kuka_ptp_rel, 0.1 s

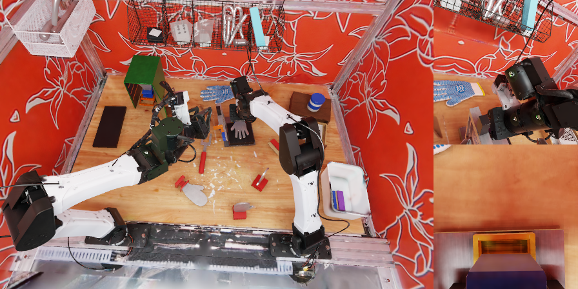R joints 25 129 104 -40 8 17, 491 -94 63, 44 5 -90, 13 -99 0, 43. L joints -48 73 46 19 -24 -28, 330 42 289, 91 -39 -13, -31 -85 42, 45. Camera -118 -13 857, 50 1 -86, 6 -100 2

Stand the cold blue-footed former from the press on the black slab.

R: PTP_REL {A1 -0.39, A2 -1.98, A3 1.99, A4 -2.21, A5 -1.21, A6 5.80}
R: GRIP(0.2)
L: PTP_REL {A1 -1.21, A2 2.83, A3 0.60, A4 4.79, A5 -0.73, A6 0.71}
L: GRIP(45.9)
